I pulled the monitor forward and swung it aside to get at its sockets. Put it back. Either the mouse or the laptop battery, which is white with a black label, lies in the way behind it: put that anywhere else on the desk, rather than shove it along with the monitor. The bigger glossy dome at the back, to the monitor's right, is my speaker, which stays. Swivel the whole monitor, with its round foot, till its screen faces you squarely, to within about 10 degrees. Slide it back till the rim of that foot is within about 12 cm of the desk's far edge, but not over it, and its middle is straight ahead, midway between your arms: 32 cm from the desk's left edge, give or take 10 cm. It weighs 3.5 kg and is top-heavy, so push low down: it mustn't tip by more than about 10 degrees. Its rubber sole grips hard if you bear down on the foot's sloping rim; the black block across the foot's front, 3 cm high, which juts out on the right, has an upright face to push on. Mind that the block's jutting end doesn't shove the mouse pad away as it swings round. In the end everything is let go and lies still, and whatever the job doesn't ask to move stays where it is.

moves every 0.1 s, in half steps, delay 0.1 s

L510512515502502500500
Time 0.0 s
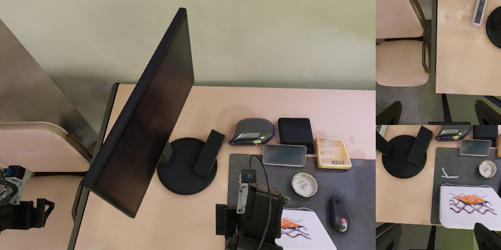C560 R518669287503587550600500493092 L378670289504589546600498494092

L523524529504506499500
L535536545506508497500
L542540552508510497500
L542540550506508497500
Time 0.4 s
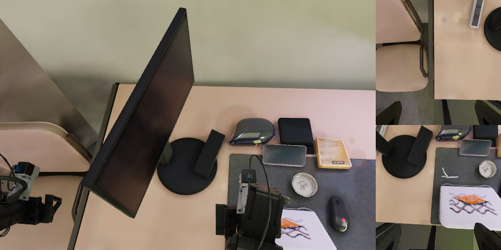C560 R518669287503587550600500493092 L381675295506587548599498490092

L542544550504508497495
L544546554506508497495
L545548558506508497500
L547550556506510497500
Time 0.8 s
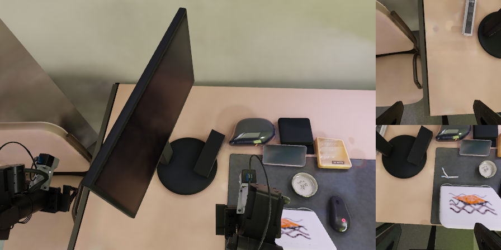C560 R518669287503587550600500493092 L388682304511585552599497484088

L545550556506510497500
L546550554506510497500
L547550556506510497500
L549552555506510497500
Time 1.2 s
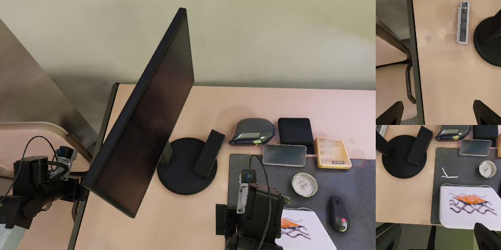C560 R518669287503587550600500493092 L395690315515582555597498477088

L549552555505512495500
L548552553503512495494
L551552555504512497494
L552550553505514495500
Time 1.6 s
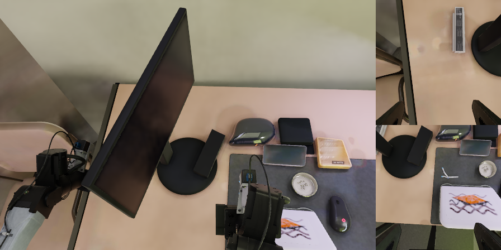C560 R518669287503587550600500493092 L402698325518580558596498472084

L554552553505514495500
L552552551503514495500
L551548545503514495500
L552546549503512495500
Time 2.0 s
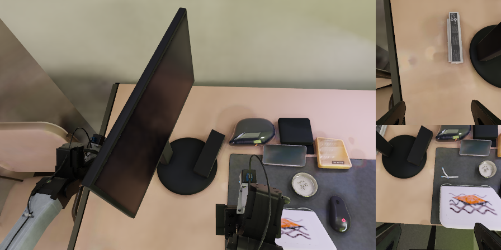C560 R518669287503587550600500493092 L409707334522578559594498467083

L553540555508512497500
L546528548508510497500
L546524552508510497500
L545514558510508497500
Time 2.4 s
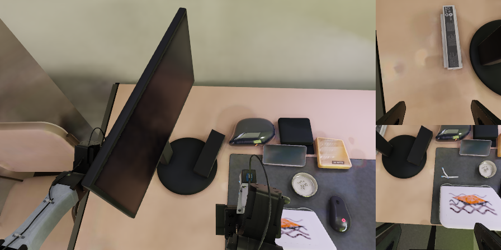C560 R518669287503587550600500493092 L414718340525578557593498463083

L540506553510508497500
L537508543508506497500
L533504544510504497500
L533502544509504495500
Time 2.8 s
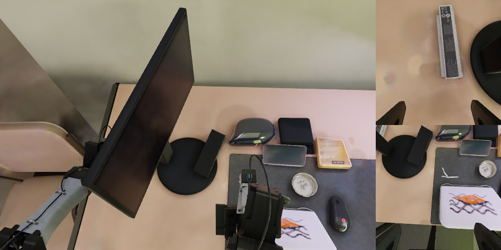C560 R518669287503587550600500493092 L419724346526578557592498461083

L528502538508502497500
L523494531508502497500
L523490531508502497500
L521486531510500497500
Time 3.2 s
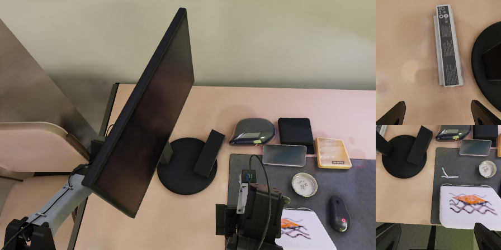C560 R518669287503587550600500493092 L421727349527578557592498460083

L521490533508500497500
L521494531508500497500
L521494531508500497500
L520494527508500497500
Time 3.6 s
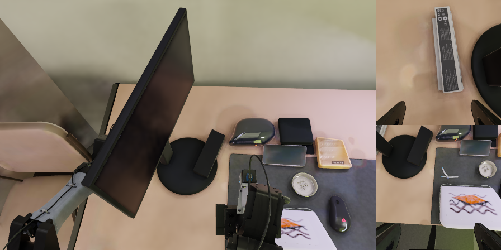C560 R518669287503587550600500493092 L422729351527577558592498460083

L518488526508500497500
L514482524508500497500
L512480525508500497500
L511478523508500497500
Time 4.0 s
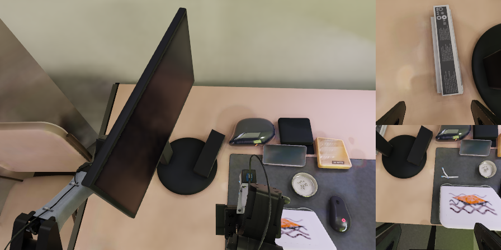C560 R518669287503587550600500493092 L423730352527577557592497460083

L511482521508500497500
L511484521506500497500
L511484519506500497500
L511484519506500497500
L511484519506500497500
L511484519506500497500
L511484519506500497500
L511484519506500497500
L511484519506500497500
L510486513
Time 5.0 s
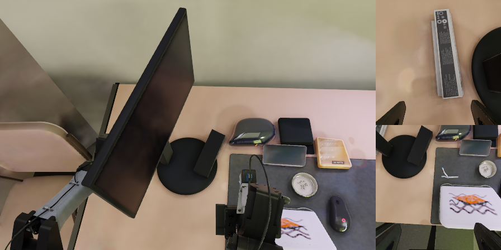C560 R518669287503587550600500493092 L424729353528576559592497460083

L507492507
L505496503
L503498504
L503498504
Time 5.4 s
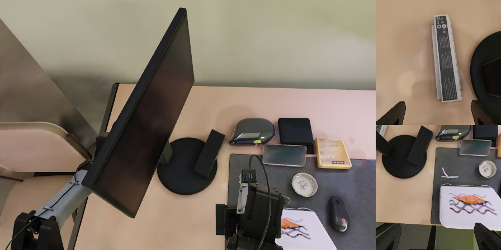C560 R518669287503587550600500493092 L424728354528575559592497460083

L503498504
L503498504
L503498504
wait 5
L510512513
L518524524496500503500
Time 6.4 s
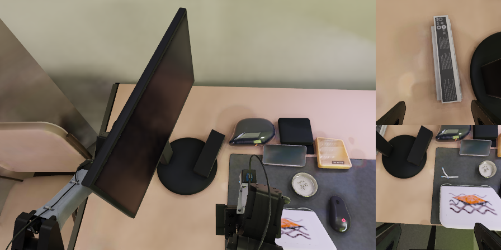C560 R518669287503587550600500493092 L425728355528575560592497460083

L527538532492498503495
L529544534490496503495
L525544533492496503500
L521540529493496505500
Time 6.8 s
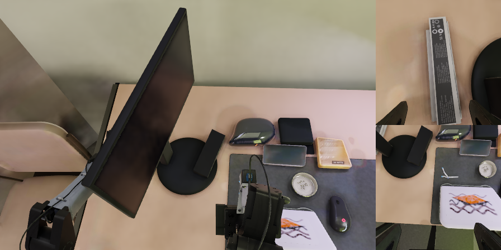C560 R518669287503587550600500493092 L430733361528577558591497460078

L509530519495496505500
L504526516
L501524510
L501524510
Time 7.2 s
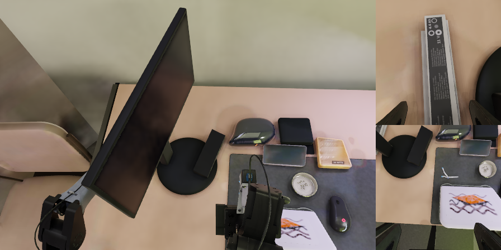C560 R518669287503587550600500493092 L433738365526578557592497461078

L503522506
L503520506
L501518504
L501518506
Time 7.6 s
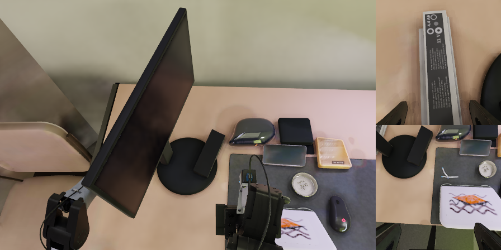C560 R518669287503587550600500493092 L434742366526579556592497461078

L499518506
L501516506
L499510504
L498506502
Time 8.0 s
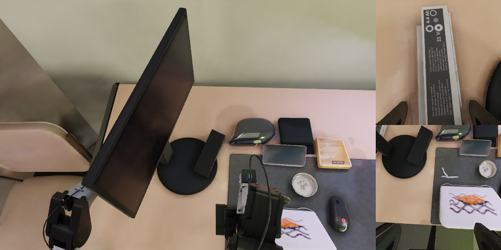C560 R518669287503587550600500493092 L434744367526579556592497461078

hold
hold
hold
L498502500498498500460
L498502500498498500460
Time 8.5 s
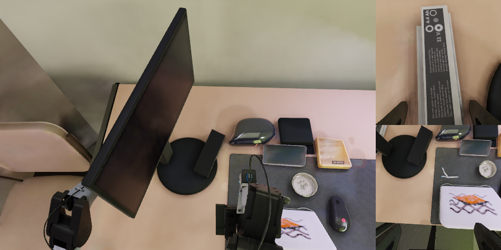C560 R518669287503587550600500493092 L434744367526579556592498461067

L498502500498500500460
L498502498498500500460
L498502498498500500460
L497502496498500500460
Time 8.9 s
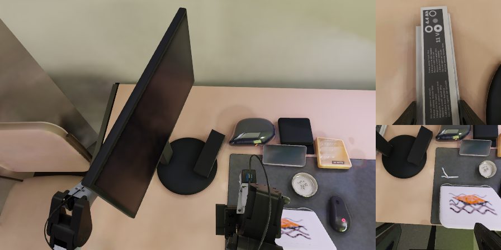C560 R518669287503587550600500493092 L434744367526579556592497461052

L496488499
L494474499
L481458493498498500490
L468446491500494500490
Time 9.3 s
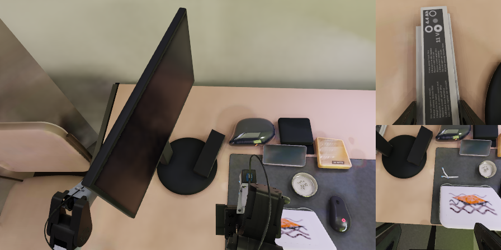C560 R518669287503587550600500493092 L434744367525580555592497462052

L457442484502492500490
L455438480502492500490
L449436483504490499490
L450434489506490499490
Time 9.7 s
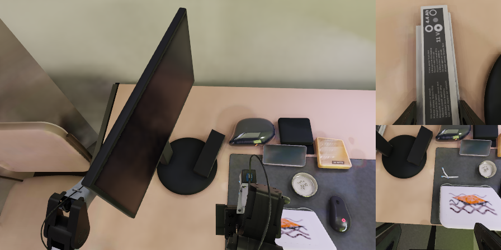C560 R518669287503587550600500493092 L432743364524581553593497463052

L456432492508490499490
L463430493510492497490
L467428495510492497490
L467428497510492497490
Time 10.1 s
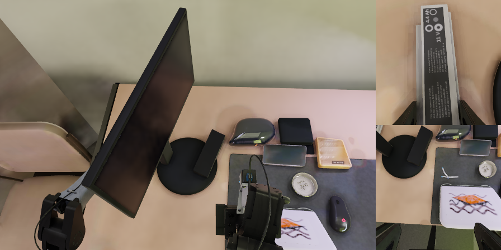C560 R518669287503587550600500493092 L428743362522583552594497465052

L467426499512492496490
L469424498512494496490
L474426502512494496490
L479426505514496496490
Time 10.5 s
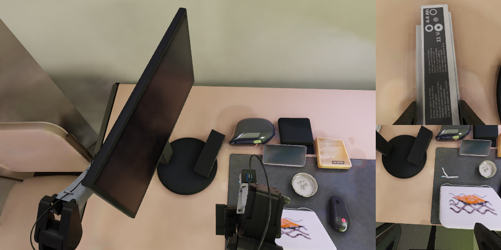C560 R518669287503587550600500493092 L425742361521583552594497467052

L482428505514496496490
L484428504514498496490
L485426508514498496490
L485426508514498496490
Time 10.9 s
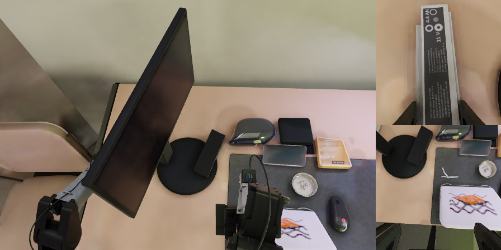C560 R518669287503587550600500493092 L425742360520583552595497468052

L485426508514498496490
L485426508514498496490
L485426508514498496490
L485426508514498496490
L485426508514498496490
L487432508514498496490
L493446505510498499490
L498468502506500499490
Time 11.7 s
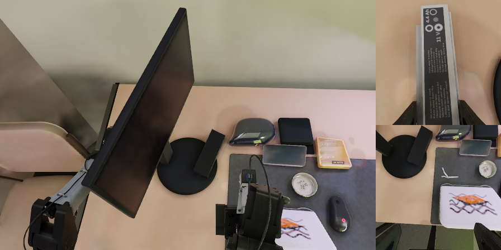C560 R518669287503587550600500493092 L423736361520581555595497469052

L502488500
L504494499
L504494499
L504494499
L504494499
L502494500
L502494500
L504494499
L502494500
L502494500
L502494500
L485494492502498500490
L467496485502496500490
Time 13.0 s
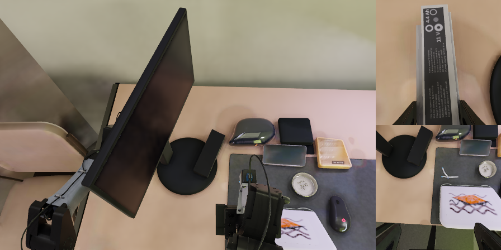C560 R518669287503587550600500493092 L422734361520580556595497469052

L442498474502492500490
L425494471502488500490
L434490477504490499490
L436490477504490499490
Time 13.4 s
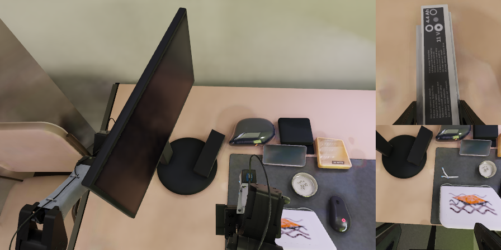C560 R518669287503587550600500493092 L413736356517580557597497475052

L437494473504490499490
L437498469502492500490
L439508473502492500490
L448514477
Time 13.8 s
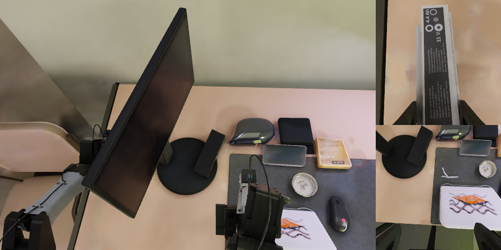C560 R518669287503587550600500493092 L402735352513580559598498482052

L461518480500498500490
L482514485
L497516494
L506516499504504499490
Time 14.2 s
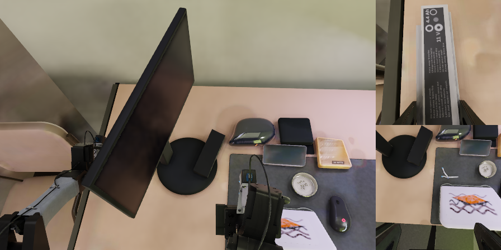C560 R518669287503587550600500493092 L395739348510580559599498486052

L508522499
L507530495
L507530493
L507534495
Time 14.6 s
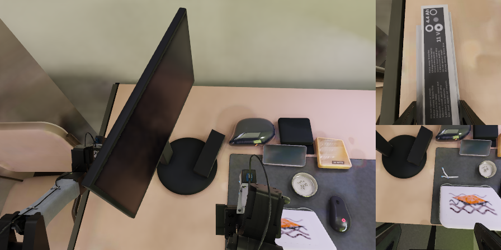C560 R518669287503587550600500493092 L395739349510578562599498486052

L507540493496504499490
L507546493494504499490
L507548491492504499490
L507548491492504499490
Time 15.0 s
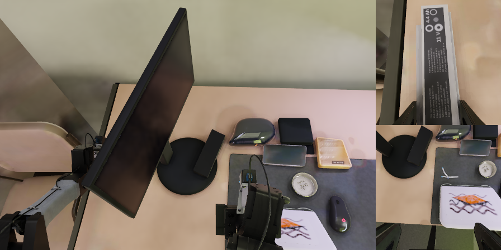C560 R518669287503587550600500493092 L395739350510577563599499486052

L506548489490504499490
L506550487490504499490
L506550489490504499490
L506550487490504499490
L506548489490504499490
L506548489490504499490
L506546489490504499490
L506546489490504499490
L506546489490504499490
L506546489490504499490
L506546489490504499490
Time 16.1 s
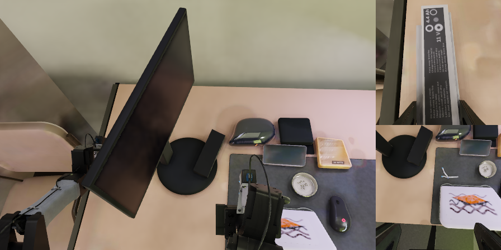C560 R518669287503587550600500493092 L395740350510577564599499486052

L507540491492504499490
L505524495
L504508497
L504508497
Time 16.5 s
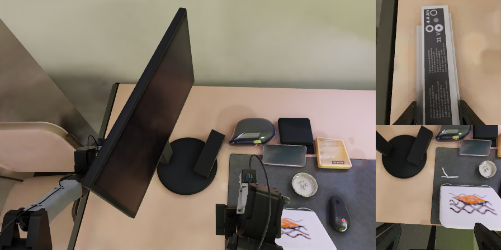C560 R518669287503587550600500493092 L395744349511579561599498485052

L504508497
L504508497
L504508497
L502508498
L502508498
L502506498
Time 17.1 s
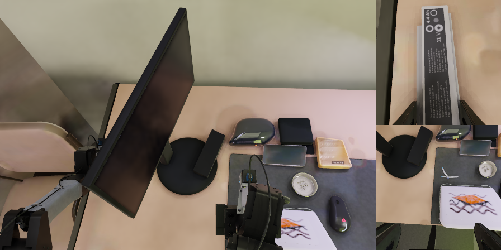C560 R518669287503587550600500493092 L395744349511579561599498485052

L502506498
L502508498
L502508498
L501506496498500500528
L502504498498500500528
L501504496498500500523
L499506494
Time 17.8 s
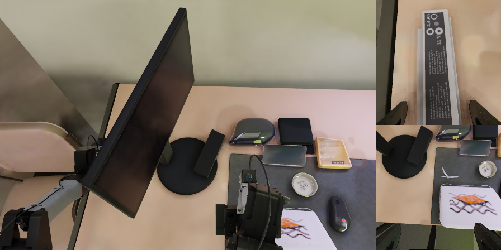C560 R518669287503587550600500493092 L395744349511578562599498485078

L499506494
L501506494
L501506494
L501506494
L499506494
L499506494
L499506494
L499506494
L499506494
L499506494
L499506494
L499504494
L499504496
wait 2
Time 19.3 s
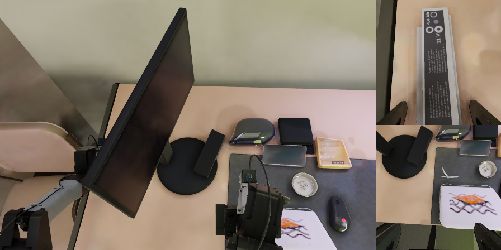C560 R518669287503587550600500493092 L395744349511578561599498485079

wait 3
R495514519498504502500 L499480492
R491526538499508504500 L498460486
R484544557495514507500 L495436481
R481560561491518509500 L493414479506500499500
R481562561491520509500 L493404483510500499500
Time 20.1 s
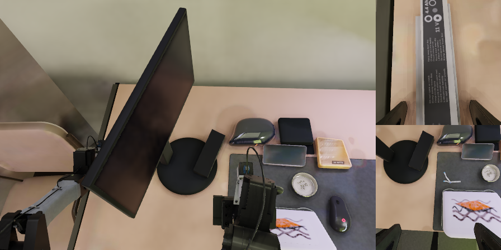C560 R516672294503586551600502491092 L395742345511582557599497485079

R483560559491522509500 L488408473512498500500
R483558561491522509500 L480422459510498499500
R483560563491522509500 L474432447506496499500
R488548542493518507500 L477446465506496499500
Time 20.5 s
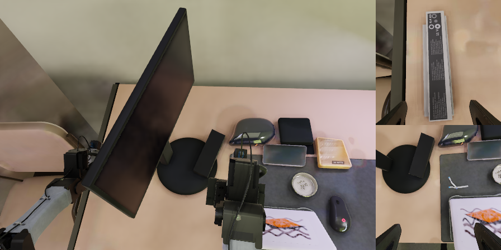C560 R513680306502588548598507483092 L394731338511581558599497485079

R488546542495518507500 L476448461508496499500
R485546551495518507500 L472452450506496499500
R481558563493520507500 L466450434504496499500
R485546549493516505500 L473452457508498501500
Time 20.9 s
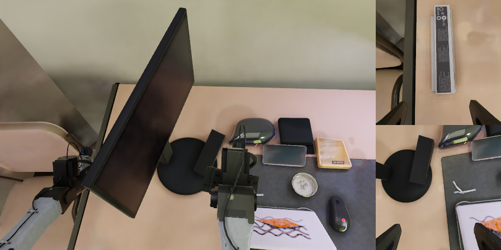C560 R511688314503589546596510475092 L390726330509581558599497488079

R486532553499518504500 L475454457508498501507
R487522563505518505500 L474458445506498499507
R483530575503518506500 L468454432504496499500
R487530550499514504500 L475456457508498499500
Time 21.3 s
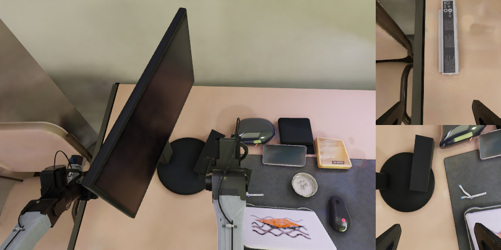C560 R509696323503590543594512468092 L385721320507581558600498491085

R488530552499514504500 L478458459508498499500
R486526559503514504500 L474464445
R483532573503514504500 L470458432504498499500
R482544569501514504500 L468448434508498501505
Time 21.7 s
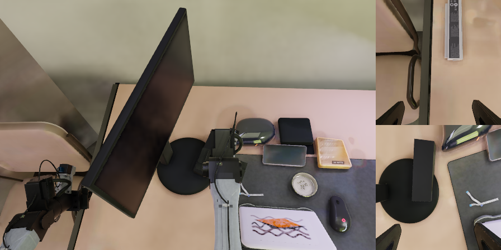C560 R507702332502591541591515462092 L381717310506581558600497493085

R484546569500512502500 L470450434508498501505
R488542567500512502500 L468456432506498499500
R488540570502510502500 L470458432506498499500
R488544570504508499500 L470456432508498499500
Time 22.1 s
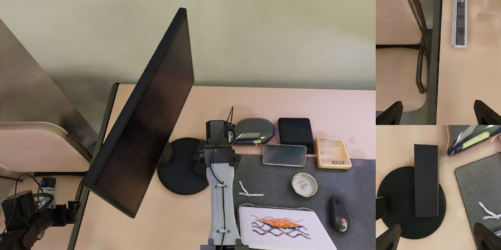C560 R506711342502592539589516457092 L375710298504581559600497498090

R489538560 L477462443508502501500
R490538554 L486470460506504501500
R492530552 L492480473504504501500
R493526548 L495484481
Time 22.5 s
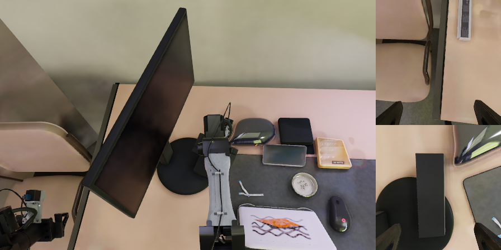C560 R504718351503592539588516455092 L370705288502580560600498500090

R492524542 L494480485506502499500
R493520531 L496482488506502499500
R494516525 L499484496506504499500
R493514521 L502484502506504501500
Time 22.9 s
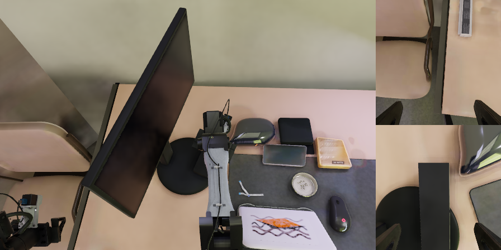C560 R504722357503591540588517455092 L369704285502581559600497500090

R493514519 L500486502506502501500
R492516517 L500486502506502501500
R492518517 L500486502506502501500
R492520517 L500486502506502501500
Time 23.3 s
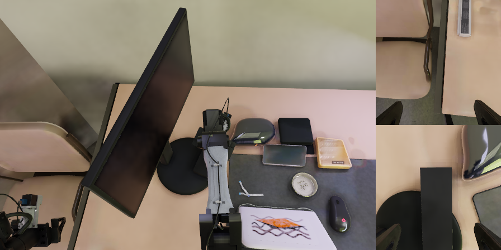C560 R504723359503591541588517455092 L369704285503581559600497499090

R494516513 L500486502
R493512507 L500486502
R495506505 L500488502
R495504505 L500490502
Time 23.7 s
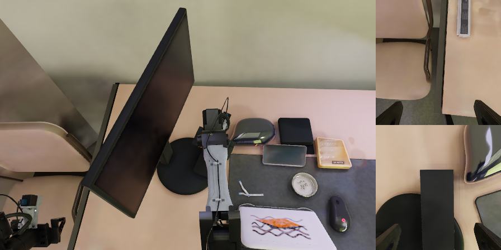C560 R504725361503591541588517455092 L370704285503580560600498499090

R495504505 L498490502
R494506503 L498492502
R494506503 L498492502
R494508503 L500492502
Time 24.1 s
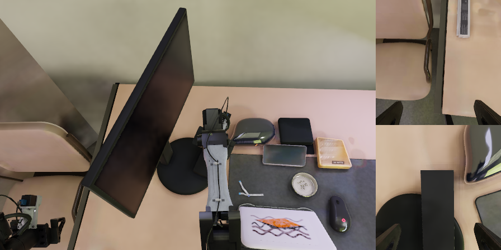C560 R504725361503591541588517455092 L369704285503580560600498498090

R494508503 L500492502
R494508503 L498492502
R494508503 L498492502
R494508503 L500492502
R494508503 L500494502
R494508503 L500494502
R494508503 L500494502
R494506503 L500494502
R496504503 L500494502
L500494502
L500494502
